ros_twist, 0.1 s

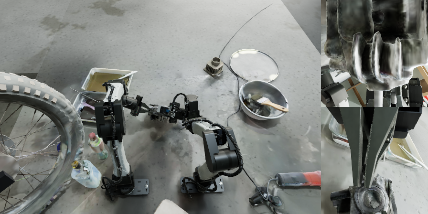R 337 9 153, 43 84 -32, 82 -23 52, 6. L 334 58 154, -10 -87 -49, 77 -38 51, 6. Camera -190 20 968, 56 -1 -83, -3 -100 -1

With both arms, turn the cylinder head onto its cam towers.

right_twist: {linear: {x: -0.011, y: 0.004, z: -0.028}, angular: {x: -0.28, y: -0.50, z: 0.00}}
right_gripper: {position: 0.000}
left_twist: {linear: {x: -0.002, y: 0.011, z: -0.043}, angular: {x: -0.11, y: -0.56, z: -0.25}}
left_gripper: {position: 0.000}
